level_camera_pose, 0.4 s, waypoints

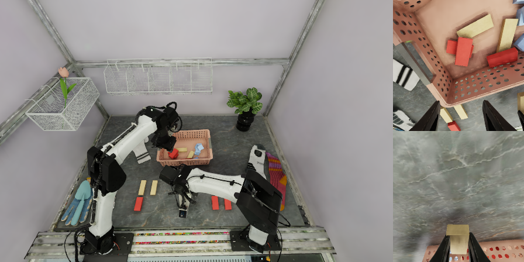R -41 736 253, 2 97 26, -99 -1 13, 24. L -155 654 425, 0 100 6, 92 2 -39, 54. Camera 790, 0 77 64, 100 0 0
R490684313502597526401499513024 L461664356500600506592502461054

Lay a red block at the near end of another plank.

R490684313502597526401499513000 L465669363497600506587506451054
